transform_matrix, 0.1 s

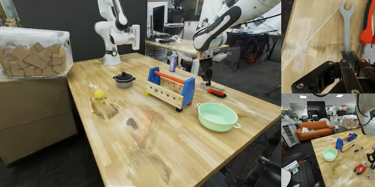R 596 -259 29, -33 -3 -94, -13 99 1, 12. Camera 217 594 426, 69 -53 -49, -61 -79 -1
matrix: -0.936 -0.130 -0.326 0.596 -0.127 0.991 -0.033 -0.259 0.328 0.011 -0.945 0.029; gripper: 0.012

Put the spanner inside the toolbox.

matrix: -0.970 -0.085 -0.226 0.605 -0.111 0.989 0.102 -0.222 0.215 0.124 -0.969 0.113; gripper: 0.000
